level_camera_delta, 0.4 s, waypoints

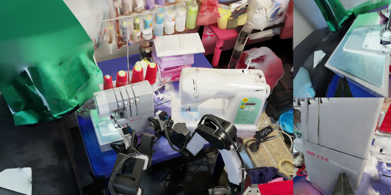R 20 1210 863, -73 2 68, 68 0 73, 0. L -149 1227 732, -83 27 49, 56 45 69, 0. Camera 1338, 0 77 64, 100 0 0

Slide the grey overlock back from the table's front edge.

R502504510500503501500 L502497525507501488500
